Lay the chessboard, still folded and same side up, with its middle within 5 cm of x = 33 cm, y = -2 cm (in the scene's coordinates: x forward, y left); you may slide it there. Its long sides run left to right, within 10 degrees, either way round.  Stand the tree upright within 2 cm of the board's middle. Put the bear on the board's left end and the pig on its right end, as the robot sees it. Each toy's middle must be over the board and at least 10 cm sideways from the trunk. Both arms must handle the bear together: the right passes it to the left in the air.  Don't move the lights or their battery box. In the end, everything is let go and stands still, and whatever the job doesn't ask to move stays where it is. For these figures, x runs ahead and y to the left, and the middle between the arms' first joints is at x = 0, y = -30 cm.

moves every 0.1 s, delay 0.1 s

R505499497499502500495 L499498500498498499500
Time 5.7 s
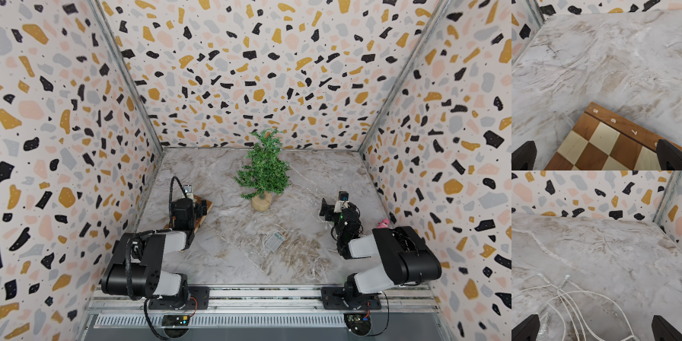C551 R595698372511526596599491491094 L437703372482544588598510516093

R510499494498504501495 L497496500497496499500
R522497487495510502493 L494491502493491497500
R533496480493515504493 L491481505492487496500
R542500475490519505493 L489479505490483495500
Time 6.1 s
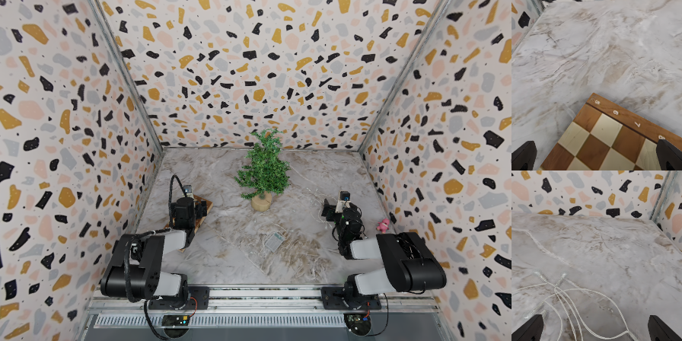C551 R599696370516528595599492485084 L437703372478550584598510519093

R544507472487520506493 L487487500487481494500
R535514476486517505493 L488499494487484495500
R534514476486517506493 L487503491485483495500
R536510477487517506493 L486505492484483494500
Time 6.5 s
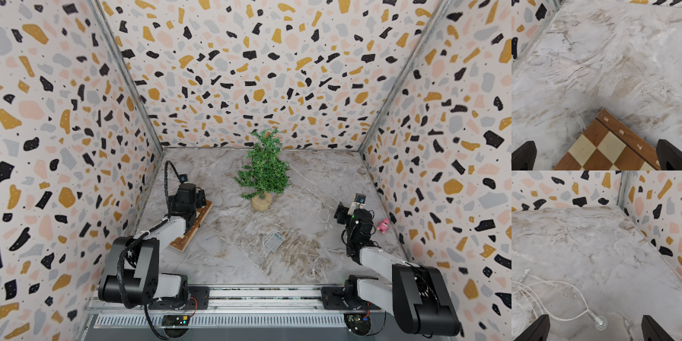C551 R611697362531538587595494469075 L434698374470559575594507533093

R533504481491516506493 L488502495487485495500
R533502481492516506494 L487500495488484494500
R534503479492516507500 L486502493487483493500
R531501481493515506500 L487501494488484494500
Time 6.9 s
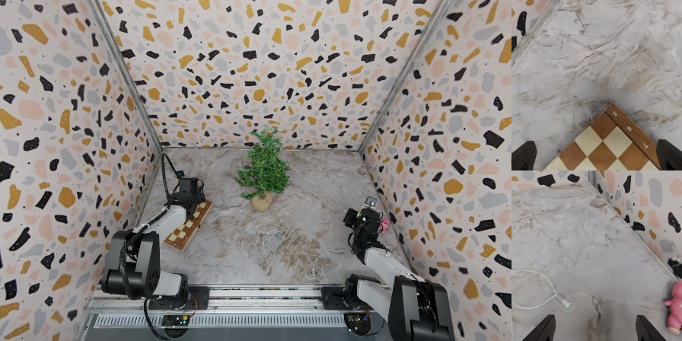C551 R622699356543549576588495453067 L432698374466570563590505544093

R531501481494515507500 L485501494488483494500
R531503481494515508500 L484502492487482493500
R530502483496514507500 L485502493488484494500
R529507484496512507500 L485502493488483492500
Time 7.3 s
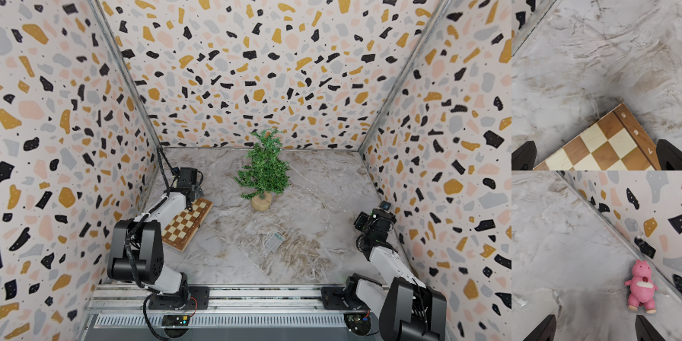C551 R633701348552557564579497438067 L429698375463579549583504556093

R528511484497510507500 L486503492488483491500
R524509488498508506500 L488503493490485492500
R518505493500504503500 L489505493489484490500
R513503498501501501500 L489506492488483488500
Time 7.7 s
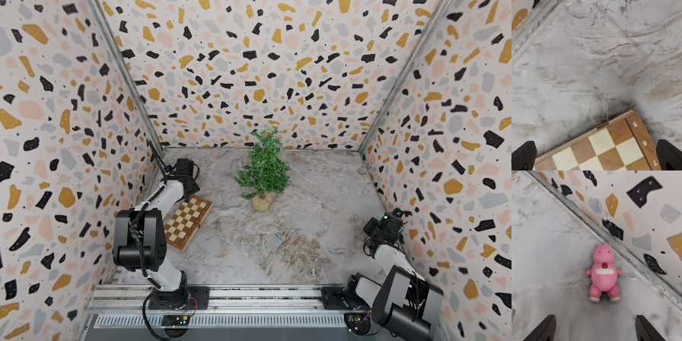C551 R641706342555564554571498430067 L425698375463585537574503567093

R510499501 L487507494487480485500
R507496504503499499500 L488508492487479484500
R503493506503498498500 L491510490487479483500
R503493505503499498500 L493512488487480482500
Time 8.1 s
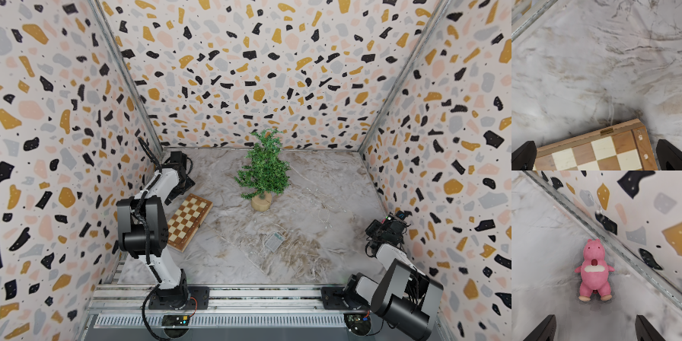C551 R643708341554565554571500429067 L421700377471593522560500580093

R503493504503499498500 L496512488488482483500
R503493504502499498500 L498512488490486486500
R503493504502499498500 L500510490492488489500
R503493504502499498500 L501508491493491491500
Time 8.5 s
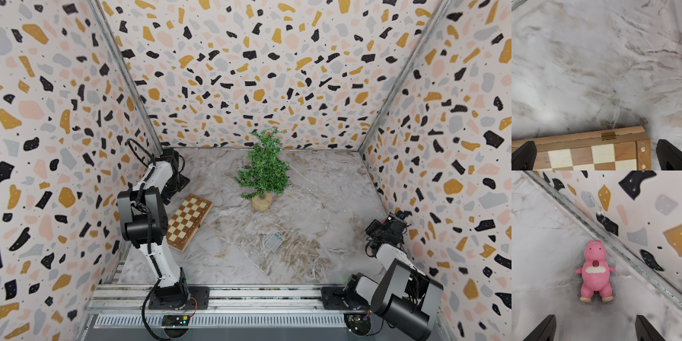C551 R643708342554565554571500429067 L419704376482598511548499588093

R503494504502499498500 L500507493495493493500
R503494504502499498500 L499507494495494495500
R503493504502499498500 L498507494496495496500
R503493504502499498500 L498506495496496497500
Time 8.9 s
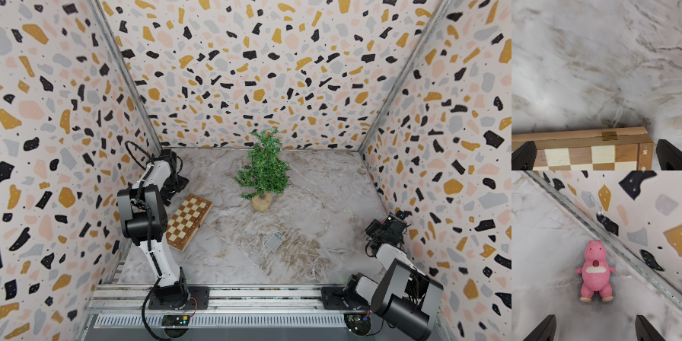C551 R643708342554565554571500429067 L419706376487599508543498590093

R503494504502499498500 L498503495496497498500
R503494504502499498500 L498501495497498499500
R503493504502499498500 L499501495497498500500
R503493504502499498500 L498500495497498500500
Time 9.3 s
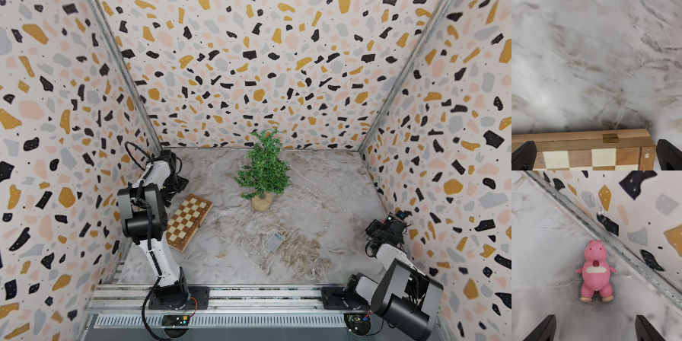C551 R643708342554565554571500430067 L419707376488599508542498591093

R503493504502499498500 L498500495497498500500
R504493504502499498500 L498500495497498500500
R504493504502500498500 L498500495497498500500
R503494503502500498500 L498500495497498500500
R503493504502500498500 L498500495497499500500
R503493504502500498500 L498500495497499500500
R503494504502500498500 L498500496497499500500
R503494504502499498500 L498500496497499500500
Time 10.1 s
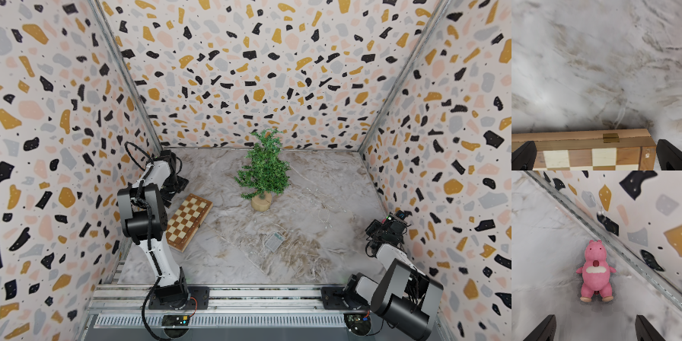C551 R643708342554565554571500430067 L419707375488599507542498591093

R503494504502499498500 L498500496497499500500
R503494504502500498500 L498500497
R503494503 L498500497
R503494503 L498500497
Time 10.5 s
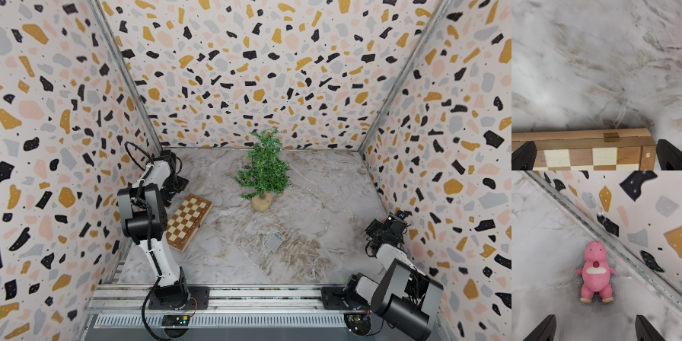C551 R643707342554565554571500430067 L419707375488599507542499591093

R502494503 L498501496
R502494504 L498501496
R502494504 L498500497
R503494503 L498500497
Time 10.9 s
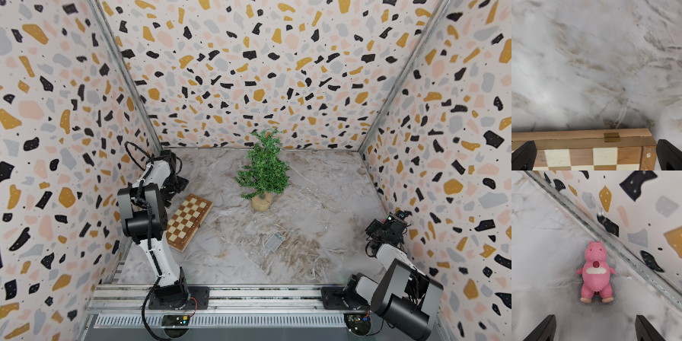C551 R643707342554565554571500430067 L419707375488599506542499591093

R503494503 L498500498
R502494503 L498500498
R502494504 L498500498
R502494504 L498500498
R504498504 L496501494
R505501505 L495503490
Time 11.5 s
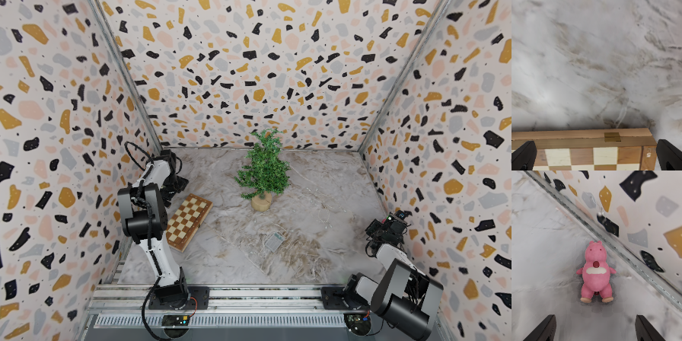C551 R643707342554565554571500430067 L419707375488599506541500591093

R508509509502499499500 L494510486
R511515511502498498500 L494516482
R514517513503498498500 L498519486
R514515515504498497500 L501517494503502501500
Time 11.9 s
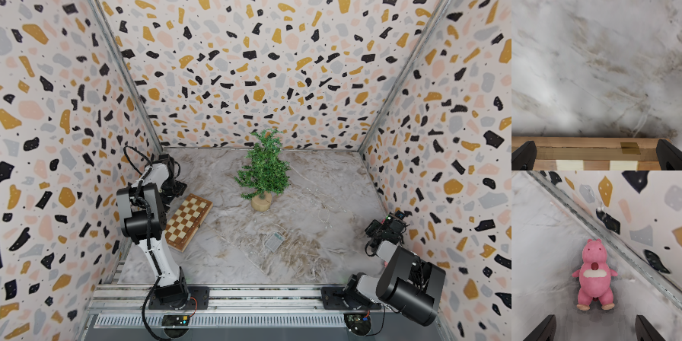C551 R645714343552567552571499430067 L417713369489599500539504592093

R515507518505498496500 L507510499505504502500
R515503519506498496500 L512507500505504502500
R514497517506499495500 L519500497505505501500
R511498513504499497500 L526495497505507501500
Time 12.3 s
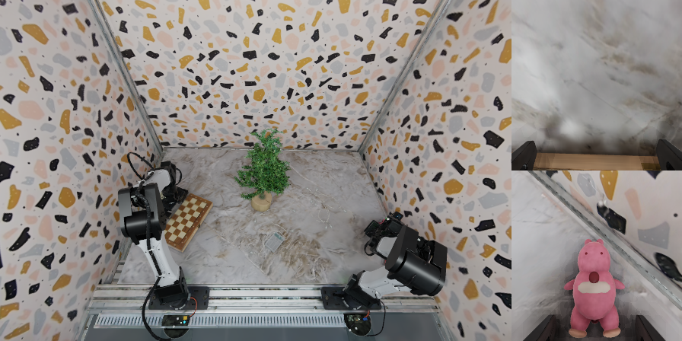C551 R649719348553564555572500431067 L420718368489599502541503591093

R507499508502499498460 L535492493505509501500
R505499505501499499460 L541494488503510501500
R504499503500500499460 L545496483502511500500
R503499502500500499472 L546497481501511499500
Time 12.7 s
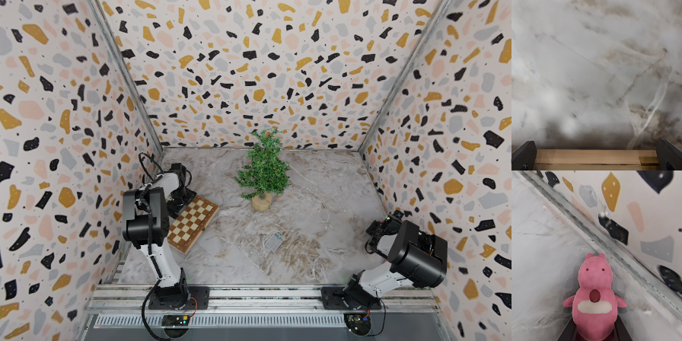C551 R650719349553563556572501431027 L432717365488599505551502586093

R503499502500500499474 L532497485501507499500
R503499502500500499474 L532497483501507499500
R503500502500500499474 L534497481501507499500
R503500502 L529498482501506499500
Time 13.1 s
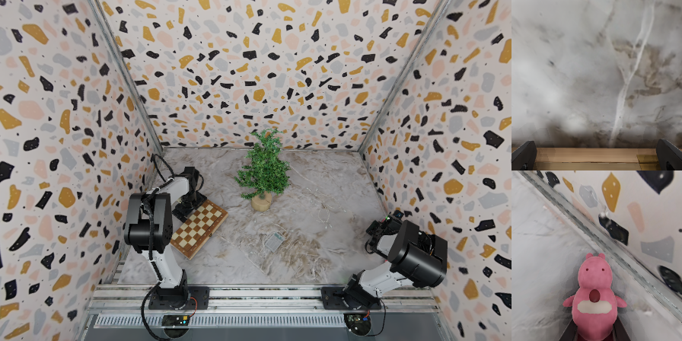C551 R650719349553563557572501431027 L440717362487599507557502582093

R502500501 L530498480500506498500
L528499480500505498500
R502499500 L522497483501504499500
R502499500 L516495486500503498500
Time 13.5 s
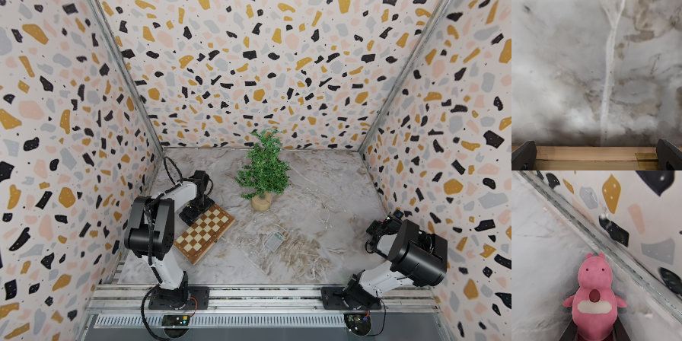C551 R650719350553563557572501431027 L449717357488599508563501578093

R501493501 L502486495
R502487500 L493477500
R499475500 L496464494
R496464500 L500454488
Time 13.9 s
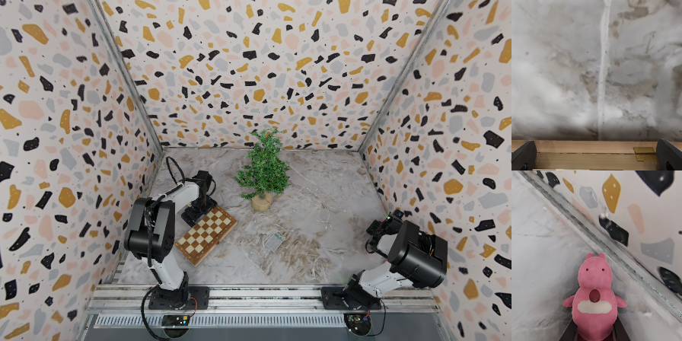C551 R650717349553563556572500431027 L448713358489599507562501579093

R492462499 L510459471499502498500
R488467497 L516468460498501497500
R484476495496500502490 L521479454496501496500
R483479493496501503490 L522490450495500496500
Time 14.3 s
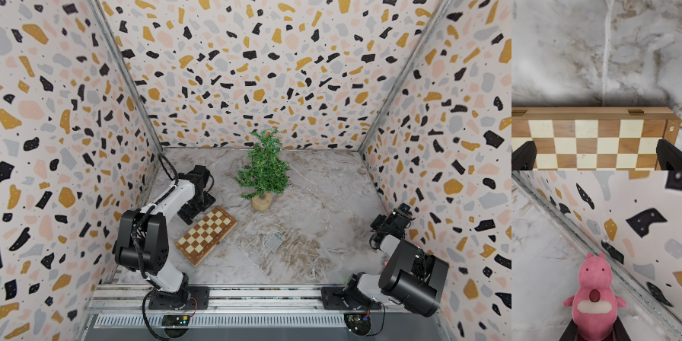C551 R648703350554560559574500432027 L452701351491599509563498578093

R485478493497502503490 L521497448494499496500
R485477493498503502490 L521499447494498496500
R490483495498503502490 L515499461496498497500
R493488495498503502490 L515501462496498497500
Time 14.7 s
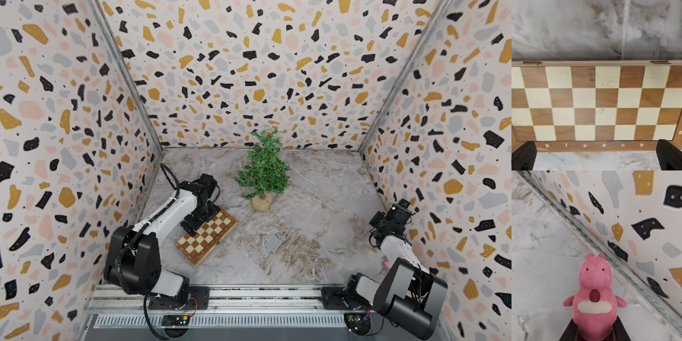C551 R643696349553561559574500433027 L458700338495600505564499577093

R496491495498503501490 L516505460496498497500
R495488496 L519507453496498497500
R497486499 L513505463497497497500
R499487500502502499490 L510507468497497497500
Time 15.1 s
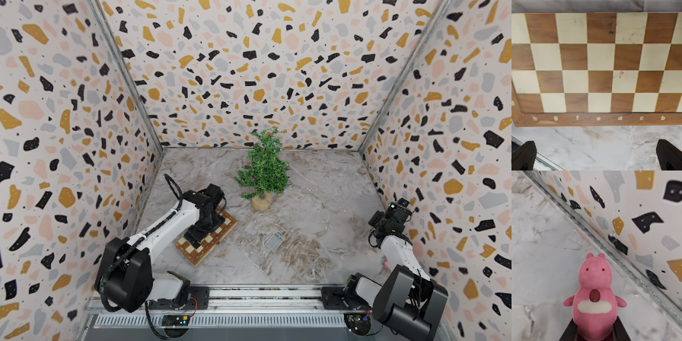C551 R641696348552564556574499433027 L464701327497600503564499577093

R501490500502502499490 L509510472497497498500
R500491500502502499490 L509513471497498498500
R501491501502502499490 L509510476498498498500
R501491501503502499490 L508508481499498498500
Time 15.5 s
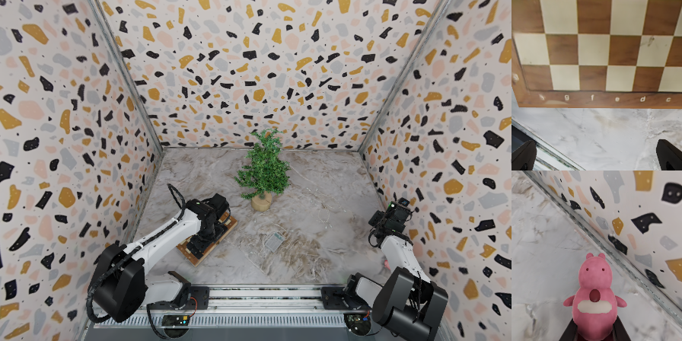C551 R641696348552565556574499432027 L466704320498600499562502578093

R501490502503502499490 L506507486
R501490502503502499490 L505507488
R501490502503502499490 L503507489
R501490502503502499490 L504508489
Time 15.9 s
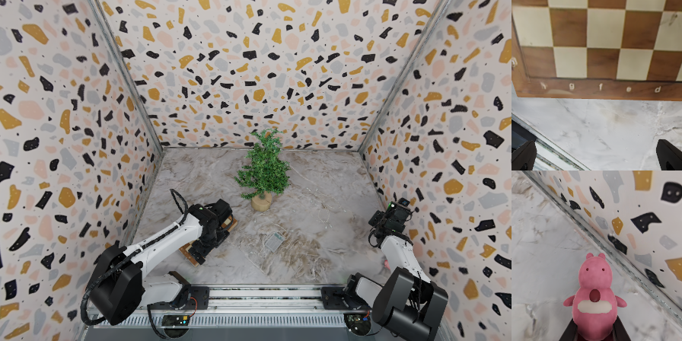C551 R641696348552565556573499432027 L468705317498600499562502579093

R501490502502502499490 L503508489
R501490502502501499490 L503508489500499498500
R501490502502501499490 L502506491
R501490502503501499490 L502504493
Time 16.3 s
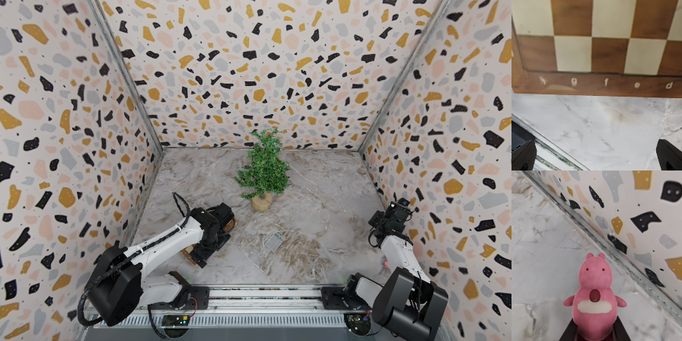C551 R641696347552565555573499432027 L469707315498600499561502579093

R501490502503501499490 L501503494
R501490502503501499490 L501503495
R501490502503501499490 L500503494
R501490502503501498490 L500503494
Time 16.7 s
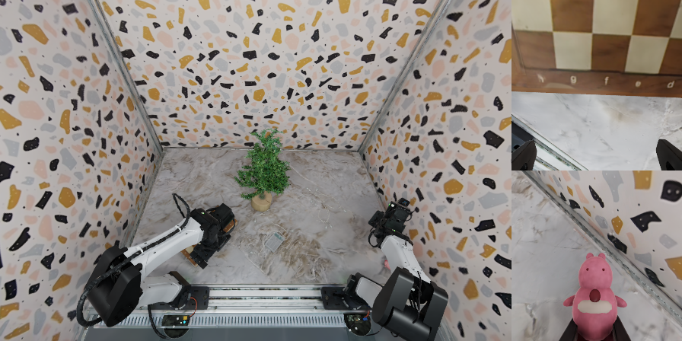C551 R641696347552565555573499432027 L469707315499600499560501580093

R501490502503501499490 L499503494
R501491502502501499490 L499502494
R501492502 L499502494
R501492502 L499502494
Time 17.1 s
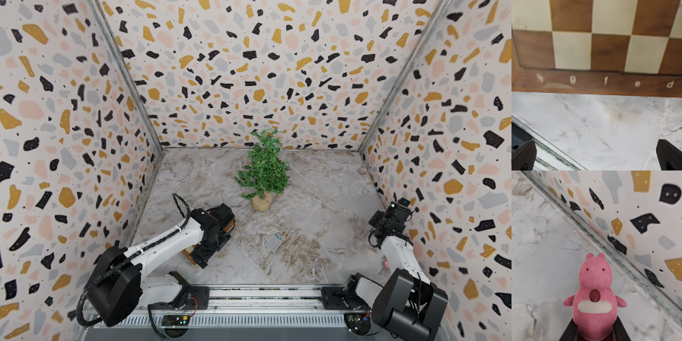C551 R641695347553564556573499432027 L469707315499600499560501580093

R501493502 L499503494
R501494502 L499502494
R501494502 L500502495
R501494502 L500502496
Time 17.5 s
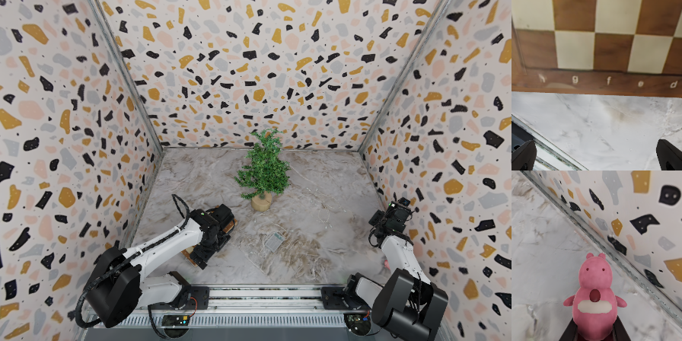C551 R641695348553564556573499432027 L469708315499600499560501580093

R501494502 L500502496
R501494502 L500502496
R501494502 L500502496
R500496501 L500502496
R500498500 L500502496
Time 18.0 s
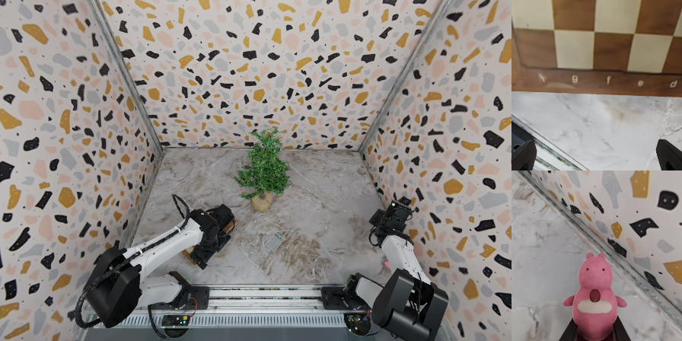C551 R641693348553563556573500431027 L469708315499600499560501580093

L500502496
L500501497
hold
hold
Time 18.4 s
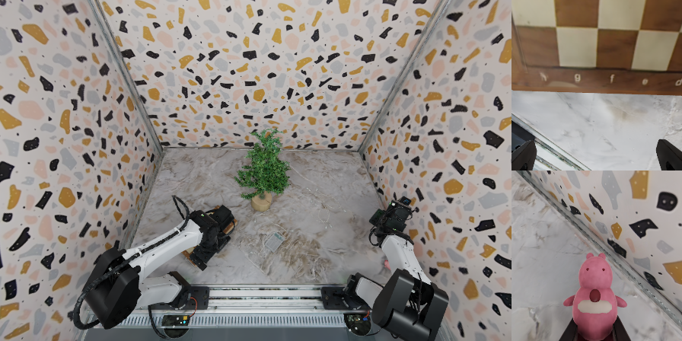C551 R641693348553563556573500431027 L469708314500600499561501579093

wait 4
R495499499501497500506 L499500501502502502500
R491498497501494499500 L498500502504503504500
R478496495501487499500 L496504505507504507500
R467499492500480500500 L494508508509504510500
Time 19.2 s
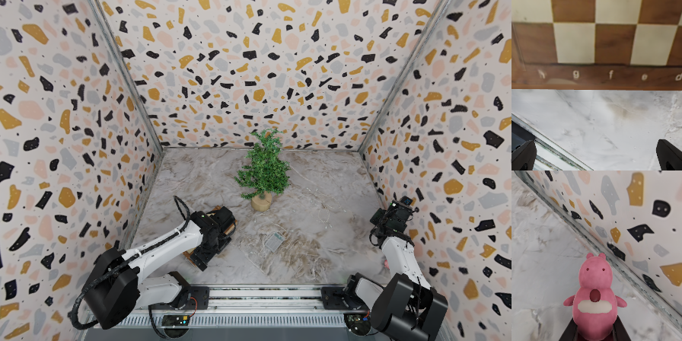C551 R641689348554559560574501432028 L470708314498600501563500577093

R457505489498474500500 L493516510508503509500
R452509488497471500500 L493521511506502508500
R449511489496469501500 L489522513504501506500
R447512490495468501500 L488519515504502504500
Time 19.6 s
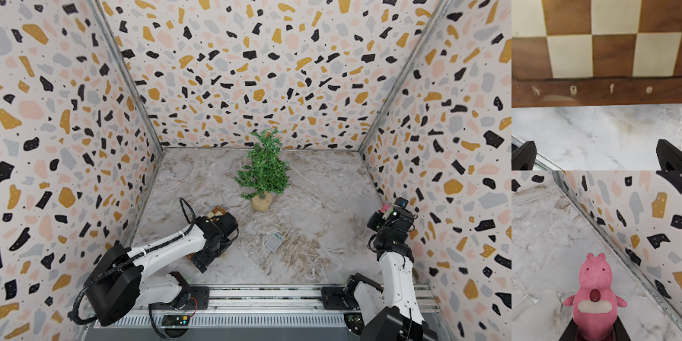C551 R629684345541555573587501451028 L468714314491599505566502575093

R446513490495467501500 L485512518504505502500
R445514489495466501500 L481507519503509502500
R445515488496466502500 L474503521502515502500
R444513489496466502500 L469502522502520502500
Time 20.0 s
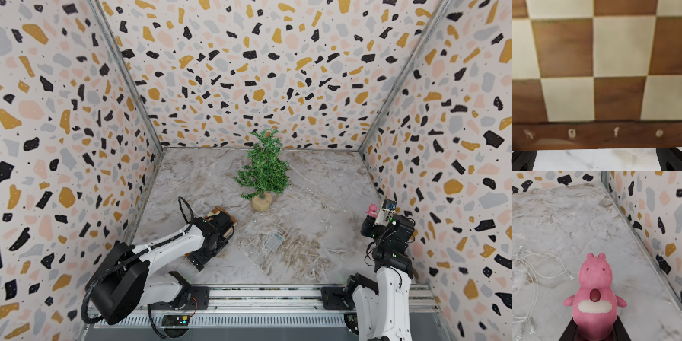C551 R616681342521552583597499477028 L463717318492599507567501574093

R444514489496466502500 L465500526502526502500
R444512489497467502500 L463500528502531502500
R458510491498475502500 L474500523502527502500
R459508492498475502500 L476500526502529502500
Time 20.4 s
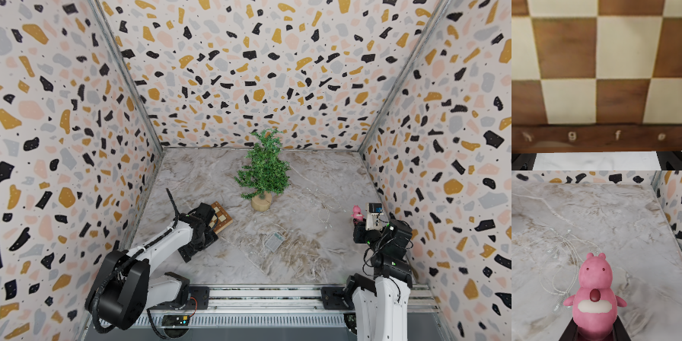C551 R602682339497552585600498505028 L451717325493599509579500562093

R458507491499474502500 L475500530502531502500
R464506493499478502500 L479499528502525501500
R462503492501477502500 L480496536504527501500
R459502492501475502500 L480494544505529500500
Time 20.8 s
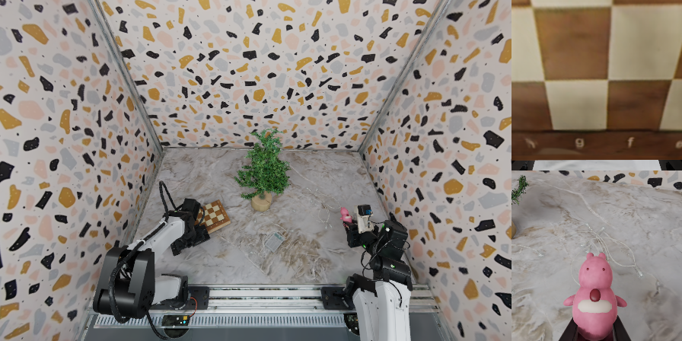C551 R592683338480553583597499524028 L445719329495600507590502543093

R465502492501479502500 L483494540505524500500
R463502492501478502500 L483495544506526500500
R461501491501477502500 L482495546506528500500
R467501493501480502500 L485495541505523500500
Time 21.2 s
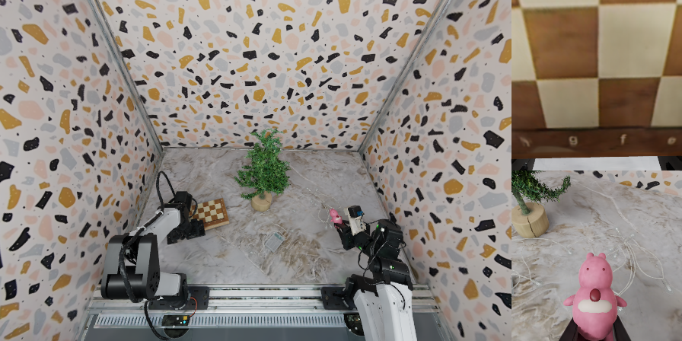C551 R581682336463551577590499544028 L439719337498600507597501523093

R465501493501478503500 L486495543506521500500
R462500494501476503500 L489495542505519500500
R454500493502472503500 L490494534505515500500
R451497493504470503500 L493493523505511500500
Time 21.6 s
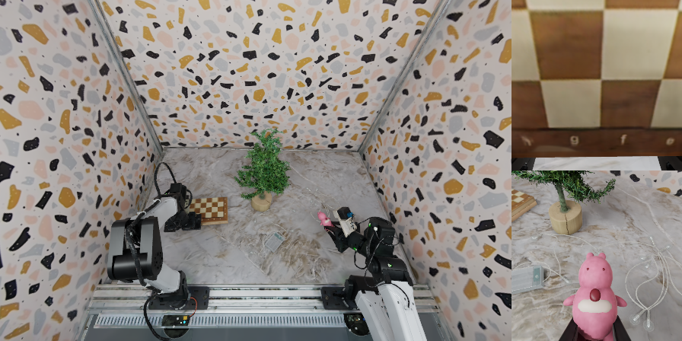C551 R570683334446552567578501562028 L436718347499600509600500507093

R452496495505471504500 L496482506505507500500
R452495496505471504500 L497471497504505500500
R453495496505471505500 L497457495507507500495
R454493496505471505500 L497450494508510500495
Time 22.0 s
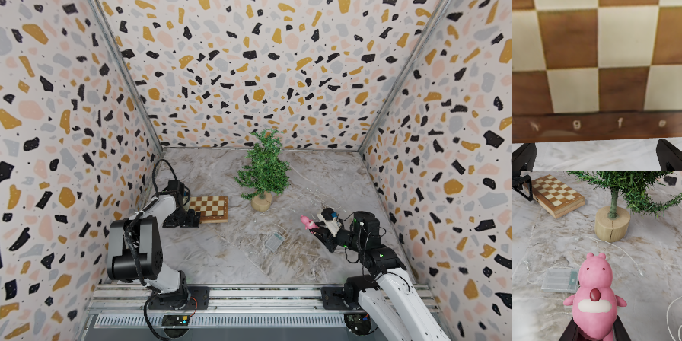C551 R556684332429551548558503582028 L435713346500599512600500502091

R466490497506479505500 L497462497506509500493
R464487497507478506500 L499466496507514499493
R461488496507475507500 L501468494509519498493
R453488495506471507500 L504463494513523497493
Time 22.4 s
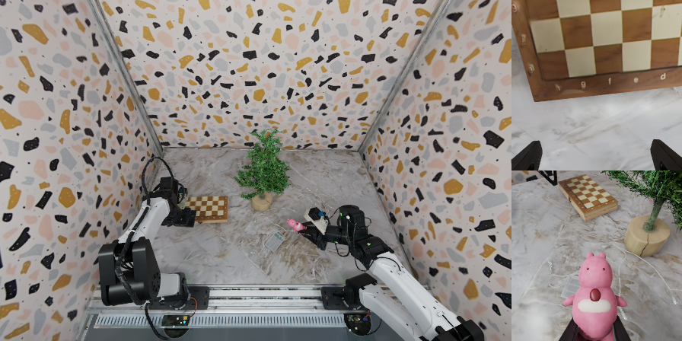C551 R545683331419549533539503592028 L435702343502598519600500491082

R451491495505470507500 L508459495516525497493
R450491494505472507500 L513462496516526496493
R451488494506475508500 L517465496515526495493
R462488495506481508500 L515472499512521496493
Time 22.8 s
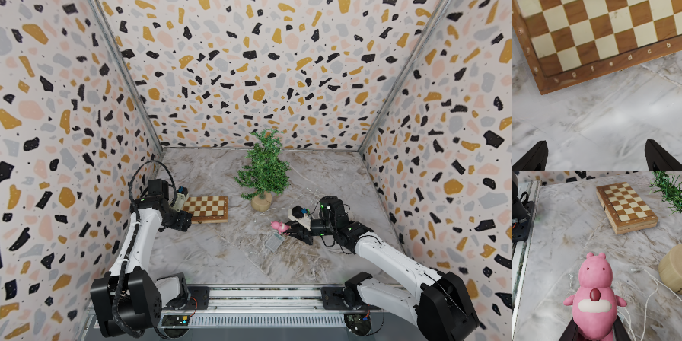C551 R530684330413547510514505599028 L437692339510594532596499471072

R470491495505486507500 L518472500513522495493
R474493495503489506500 L522470499514523494500
R481494496502491505500 L527468498516525492500
R488495497501493504500 L531466498517526491500
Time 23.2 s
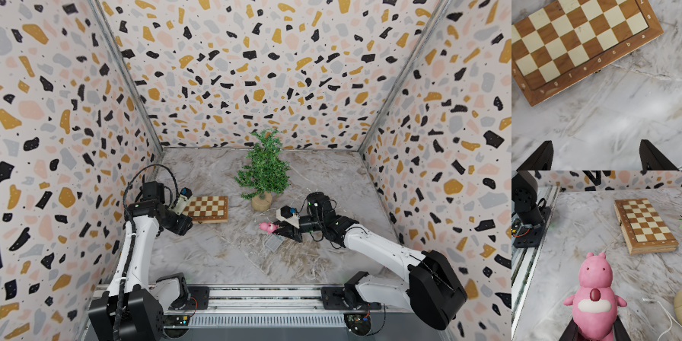C551 R522683330410544503504502600028 L443686337522590537588498452066

R496496498501495504500 L534469497517526490500
R497497496500496503500 L536471497517527489500
R497498496499496503500 L539473497516527488500
R497499496499496503500 L541475497516528487500
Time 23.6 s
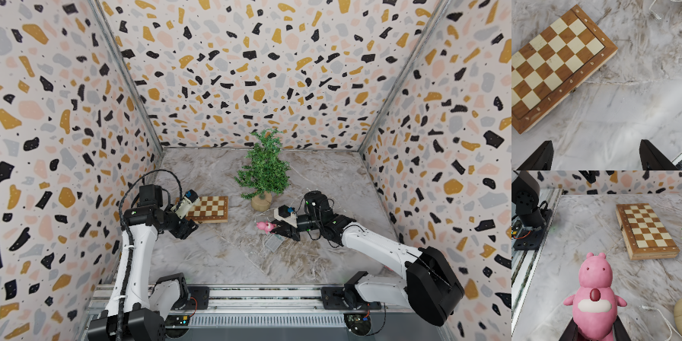C551 R521682330410544503503501600028 L452680334539582541575498434066

R497499496499496503500 L543478497515528486500
R498499496499496502500 L543480496514527485500
R498500495499496502500 L544483495513527484500
R498500495499496502500 L544485496513526484500
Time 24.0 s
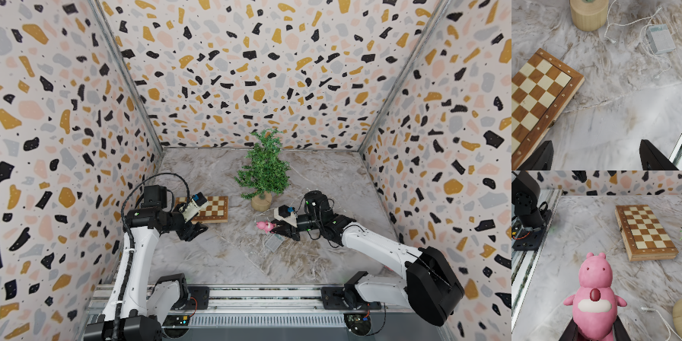C551 R521682330410543503503500600028 L464676332559572536556496417066

R498500495499496502500 L544485498513526483500
R498500495499496502500 L543486500512526482500
R498500495499496502500 L543487501511525481500
R498500496499496502500 L542488501511525480500
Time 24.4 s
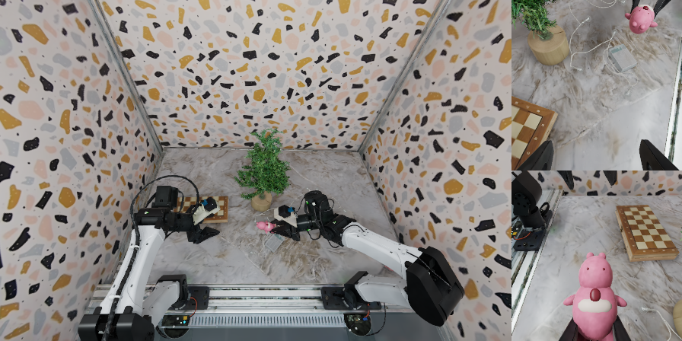C551 R521682330410543502502500600028 L476675329576561523533494406066

R499501497499497501500 L544488501510524480500
R499501498 L542488502510522481500
L533488503509517484500
L527489504507511487500
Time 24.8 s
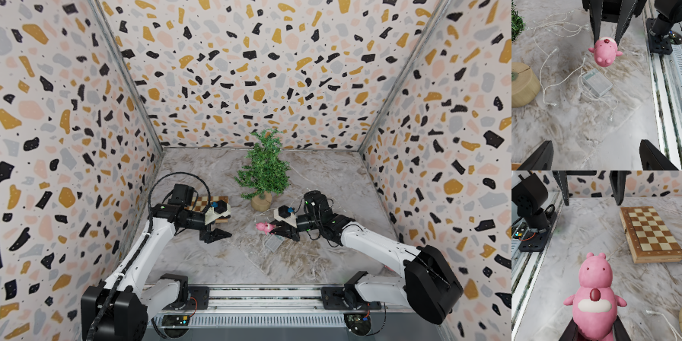C551 R520682329409542500501502600028 L489675328587549506511494401066

L524490505506508489500
L523492504504506491500
L520493505503505492500
L516493506503504493500
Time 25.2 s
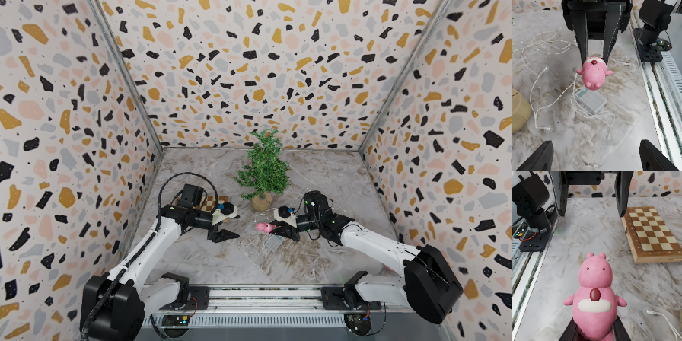C551 R520682329409542499500502600028 L495675327590543502503497400066

L513493506503503493500
L512493505502502494500
L512494504502502495500
L512494504502502495500
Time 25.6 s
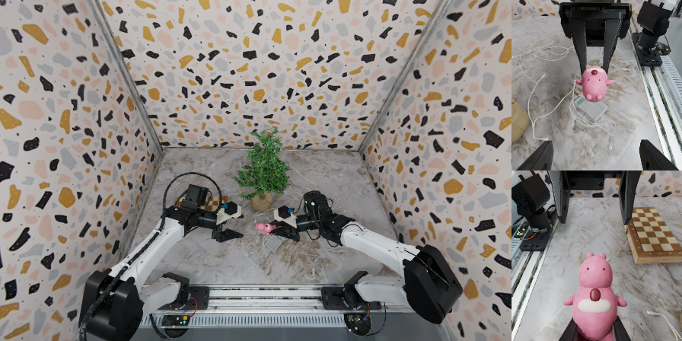C551 R520682329409542499500501600028 L498675327591541501502497400066

L511495505502501496500
L508496505502501497500
L506496506502500497500
L503496506502500498500
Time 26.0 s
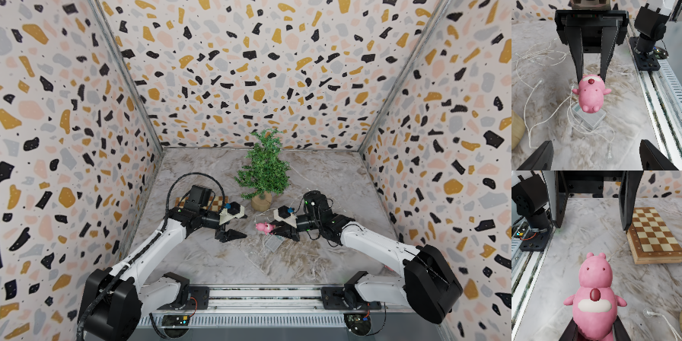C551 R520682329409542499500501600027 L500674327592540500501497400066

L503497506502500498500
L502497505503501498500
L502497505503501498500
L502498505503501498500
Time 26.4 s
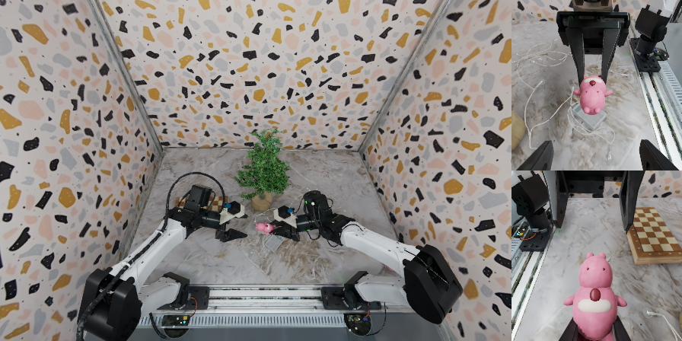C551 R520682329409542499500501600027 L500674327592540500501497400066

L502497505503501498500
L502497505503501498500
L502497505503501498500
L502497505503501498500
L502497505503501498500
L502497504
L502496503
L501496501
